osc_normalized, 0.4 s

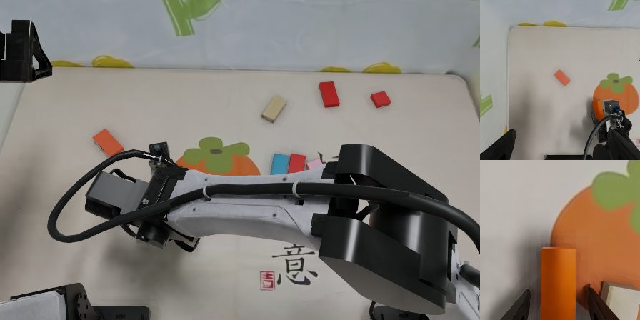R 204 158 15, 40 9 -91, 23 -97 0, 55. L 275 319 310, 43 -3 -90, -2 -100 2, 92. Camera -3 45 619, 45 -1 -89, 0 -100 2

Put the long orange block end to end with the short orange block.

[-0.005, -0.008, -0.007, -0.004, 0.002, 0.001, 0.68, 0.000, 0.000, 0.000, 0.000, 0.000, 0.000, -1.00]
